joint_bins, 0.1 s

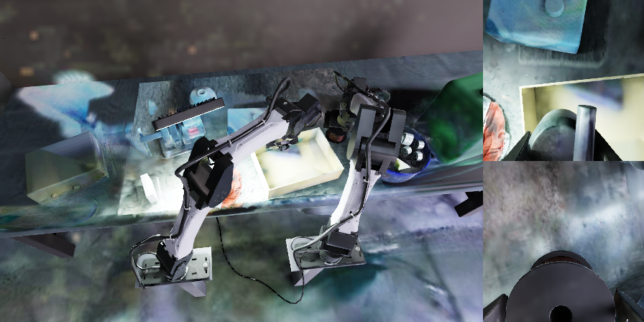R joints -19 119 86 -37 0 -3, 445 -386 46, 34 -12 -93, -29 -96 2, 91. L joints -53 125 117 -68 -25 -55, 345 -109 147, 49 8 -87, 11 -99 -3, 49. Camera -177 32 854, 54 -3 -84, -10 -100 -2

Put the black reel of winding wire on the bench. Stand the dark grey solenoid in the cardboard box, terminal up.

128 124 133 117 129 129 255 127 133 129 130 129 128 15
